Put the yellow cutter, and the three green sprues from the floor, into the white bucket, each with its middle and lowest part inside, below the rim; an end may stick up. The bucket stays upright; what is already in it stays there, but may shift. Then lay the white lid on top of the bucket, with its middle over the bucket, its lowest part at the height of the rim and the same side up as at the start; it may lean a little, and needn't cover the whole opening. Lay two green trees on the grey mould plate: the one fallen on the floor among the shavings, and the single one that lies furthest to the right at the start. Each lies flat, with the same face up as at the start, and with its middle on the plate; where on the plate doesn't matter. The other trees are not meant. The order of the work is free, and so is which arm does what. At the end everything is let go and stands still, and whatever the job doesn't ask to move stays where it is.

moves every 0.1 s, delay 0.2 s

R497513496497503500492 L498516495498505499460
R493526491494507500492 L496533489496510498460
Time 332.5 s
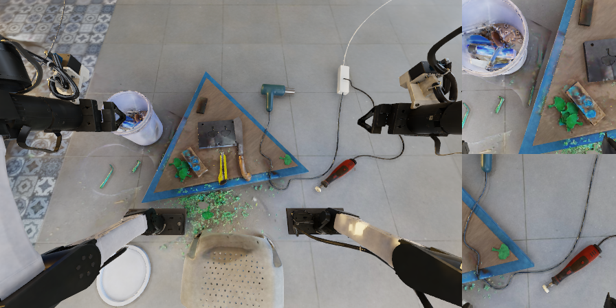C571 R600599303501589545600501495092 L421597307500587550600502497092

R486544490493509501500 L486552487496513498468
R482550491495511500500 L480560488499515499487
R478557492495511500500 L475567490500517500494
R477560494494512500500 L474571491500518500500
R477562495494513500500 L474571491500519499500
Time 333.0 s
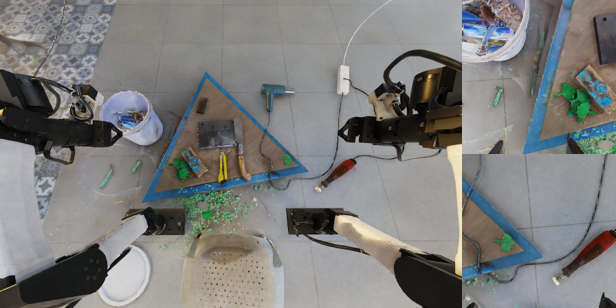C571 R593616301502593535599502490085 L413618303505591542600499490040

R478562495494514500500 L474573491500519499500
R478563495494514500500 L474576492499519498500
R478565495493514499500 L474577491499519497500
R478568494492514499500 L473576492500518497500
R478568494492514498500 L473575492501518498500
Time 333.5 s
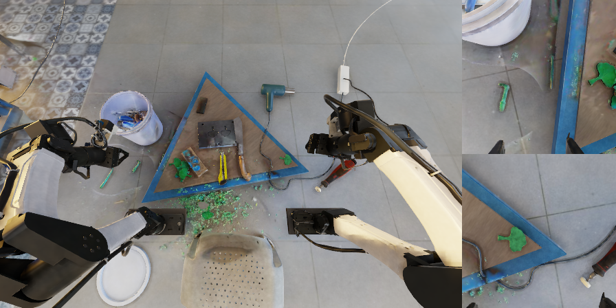C571 R580648300504597525598502479085 L398655298514592536596496474040

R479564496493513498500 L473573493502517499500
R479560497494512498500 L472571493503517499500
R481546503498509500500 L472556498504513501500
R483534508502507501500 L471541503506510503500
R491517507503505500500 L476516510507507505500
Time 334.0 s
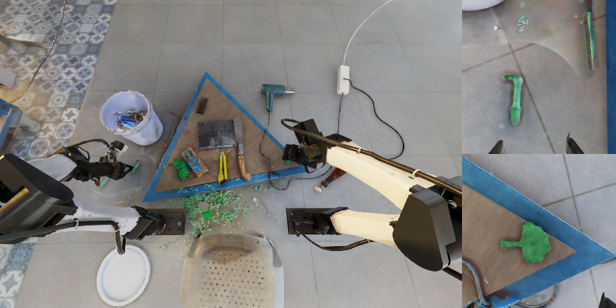C571 R570673299506599516595499469085 L386685294521593531591492460040

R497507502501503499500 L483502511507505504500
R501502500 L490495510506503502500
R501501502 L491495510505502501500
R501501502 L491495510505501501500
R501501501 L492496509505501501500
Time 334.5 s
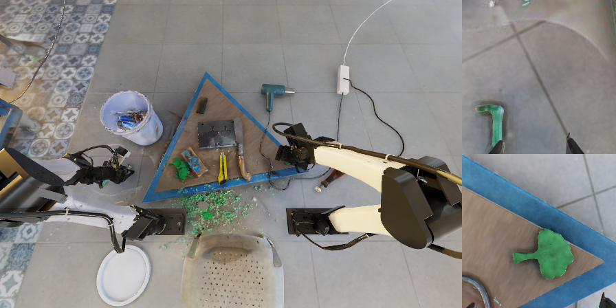C571 R567679301505598517593501464085 L382693293521593531588495454040

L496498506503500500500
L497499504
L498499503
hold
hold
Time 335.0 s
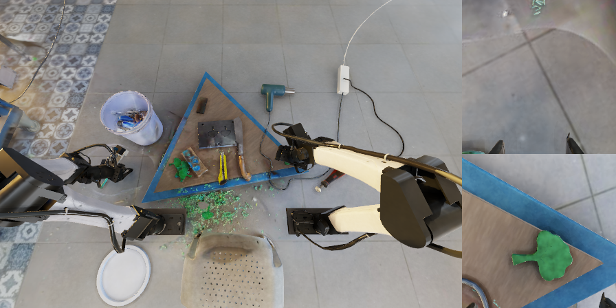C571 R567679301507598517593500464085 L380693296521591535588498453040

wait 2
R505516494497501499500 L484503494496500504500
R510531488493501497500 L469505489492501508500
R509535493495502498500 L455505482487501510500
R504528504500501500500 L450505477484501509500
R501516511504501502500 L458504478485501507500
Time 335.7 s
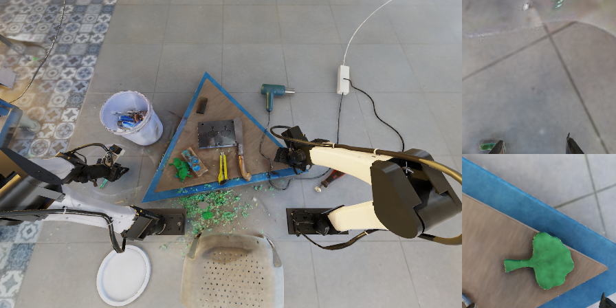C571 R568686299508599515593498464085 L373693296517593534589501453040

R502511508 L468502480487501504500
R504506502 L485501485491502502500
R504505500 L493502490494502502500
R504505499 L499502492495501501500
R504505499 L501502493496501500500
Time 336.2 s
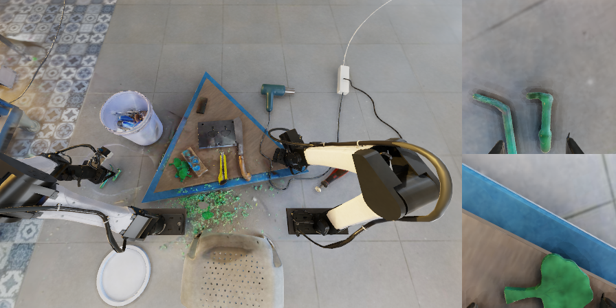C571 R567691302507598518593500464084 L359693291511597522589500453040

R504505500 L501502494496501500500
R504505499 L501502494496501500500
R504505499 L500502495497500500500
R504505499 L500501497
R504505499
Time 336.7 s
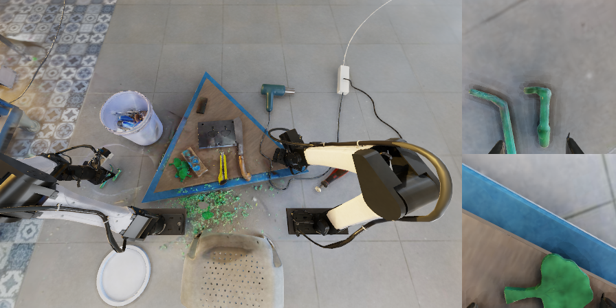C571 R567691302507598518593500464084 L359693290511597519588499453040

R504505500
R504505499
R504505499
R504505499499501500460 L507515496499503498500
R504505499499501500460 L514530492498506496500
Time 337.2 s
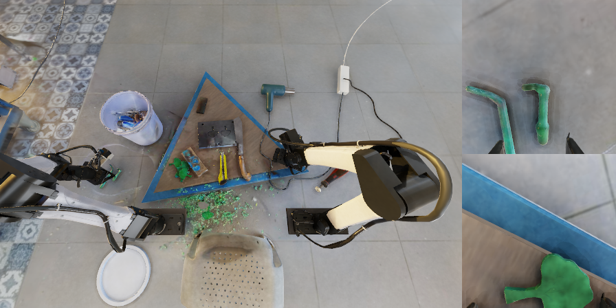C571 R567691302507598518593500464084 L359694289511598518588499453040

R504504497498501500460 L511534496499505498500
R505504496498501500460 L504529502501504501500
R504504496498501500460 L503516502
R504504496498501500460 L506508500
R504504496 L506504500
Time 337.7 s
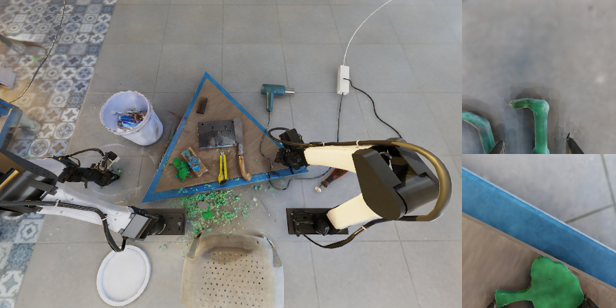C571 R567691303507598520593501464059 L359703289512598517586498449040

R504504496 L507504500
R504504496 L507504499
R504504496 L506504499
R504504496 L507503499
R504504496 L505502499
R504504496 L505502499
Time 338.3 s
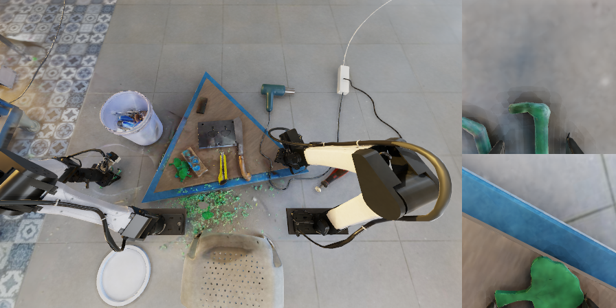C571 R567691303507598520593501464059 L359704289512598518586499449040

R504498499 L505502499500500499460
R503492501500501501490 L505502499500500499460
R496486505 L506502499499500498486
R490479508 L506501499499500498491
R476475517503499502490 L506501499499500499491
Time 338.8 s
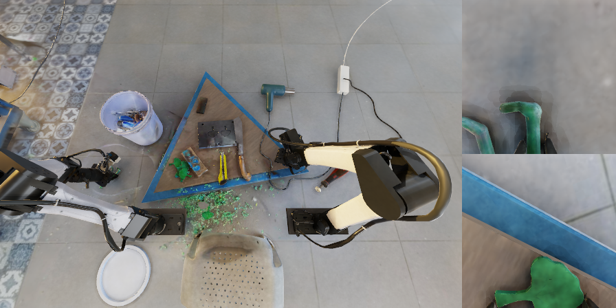C571 R567691302507598519593500463059 L359704289511598518586499449011

R462471527506498503490 L504501499500500499491
R451471532506497503490 L501490500500498500491
R449475530505497503490 L496478501500496502491
R450482527503497502490 L496455511500487503491
R451485524502497501490 L493433522500479505491
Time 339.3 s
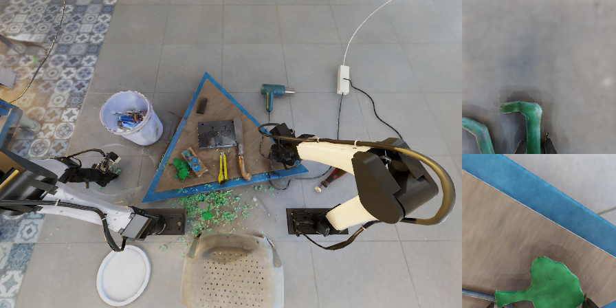C571 R556685306506598518595500468059 L360704289512598518586499449011

R450485525502497501490 L493415537501471508491
R449484526502497502490 L494409546502467508491
R448484526503497502490 L496408549502463508491
R448484526503497502490 L497408549502461507491
R448485525502497502490 L499410549502457507491
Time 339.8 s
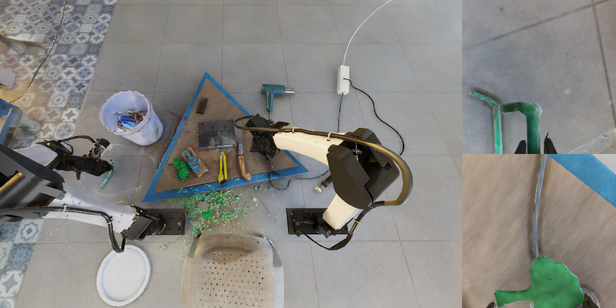C571 R534680315505598518597500475059 L365679298509599514597495474011

R449485525502497502490 L500411550503454508491
R448486525503496502490 L505418554503448508491
R447487525503496502490 L510424558503442508491
R447490524502496502490 L517448560502437507491
R448493524502496502490 L521476559501434505491
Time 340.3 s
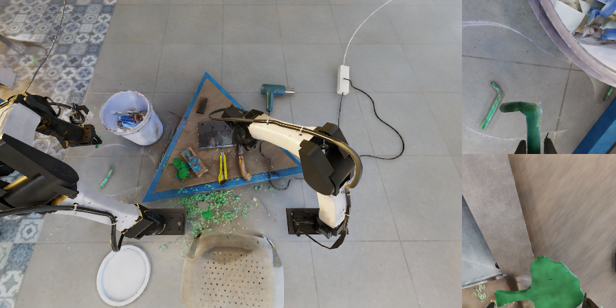C571 R515677322504598518598500481059 L371652316500599511598498518011

R452500521502496502490 L524512550499437504491
R456506518501496501490 L524532545499441505491
R469511511500497500490 L518548536500450506491
R480515508500498500490 L511556535502458508491
R490511505 L504552530505467508491
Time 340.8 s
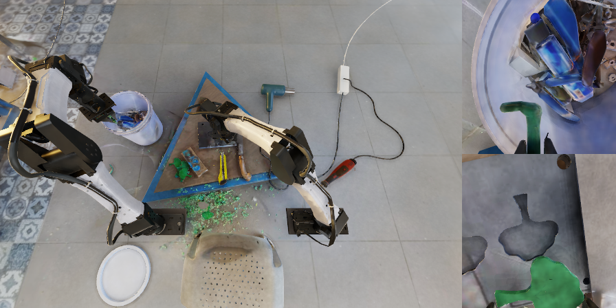C571 R496679329503598518599499488059 L385653338491600502566505575011

R494508506 L502550524505474507491
R495504506 L499535518505481506491
R495503506502500502490 L498522515504487505491
R494500506502500502490 L497509509503491504491
R496499504 L497507503500494503491
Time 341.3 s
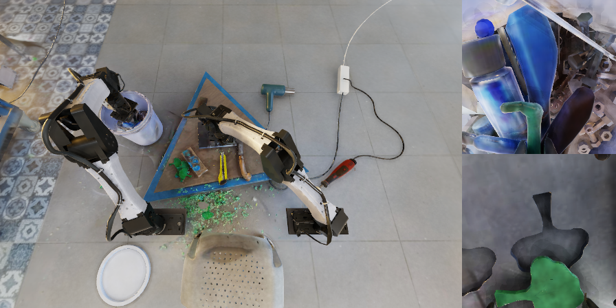C571 R493686330504598517599497489059 L388674350485599504538502592011

R498499503 L497506500499496502491
R498499503 L496506499499497502491
R498499503 L497506499499497502491
R498498503 L497506499498497502491
R498497503 L497506499498498502491
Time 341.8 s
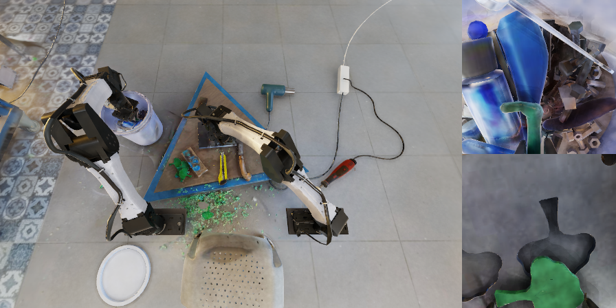C571 R493686330503598518599499489059 L388675352483598506534500594011

R498496502 L497505499
R499497502 L497504498
L498504498
L498504498
L498504497
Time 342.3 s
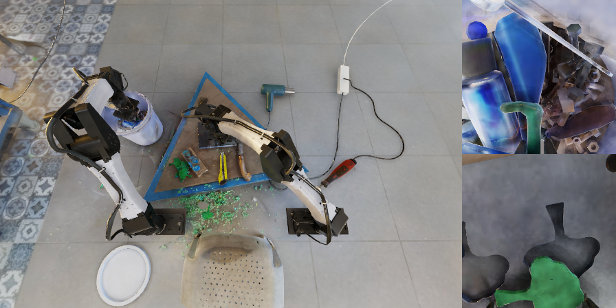C571 R492685331502598519599500489059 L388675352481598506533501594011

L497504497
R501501500500500500518 L498504497499499500531
R500500500500500500518 L499504498499499500531
R501500499500500500515 L499501498499500500521
L498497499
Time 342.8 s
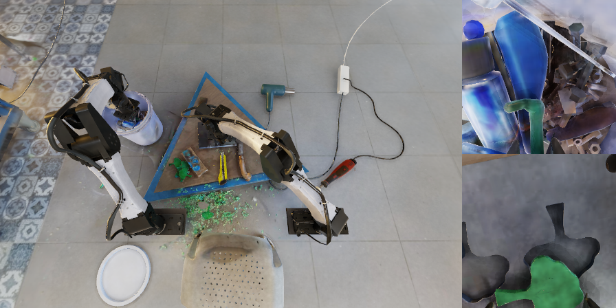C571 R492685331502598519599500489067 L388677352481598505533502594029

L498497499
R502501499 L498497500
R498490501501498501500 L496487499501503500500
R495479503502497502500 L494476498502507500500
R493468490499483500500 L490460494503511500500
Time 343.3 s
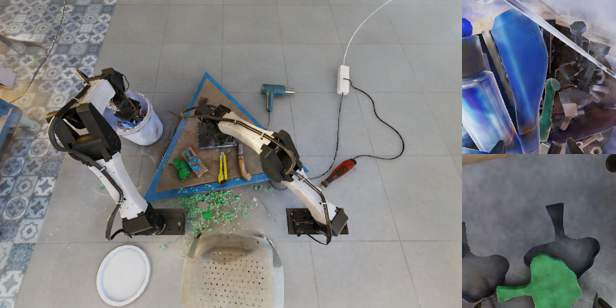C571 R492686331503598519599500489075 L388677352481598505533502594040

R490458479496468498500 L486444491503514500500
R485456467494455498500 L482427488505517500500
R477453462494447502500 L482412493509521500500
R475455458493443504500 L481405492512526500500
R481464452491441502500 L481407486512530500500
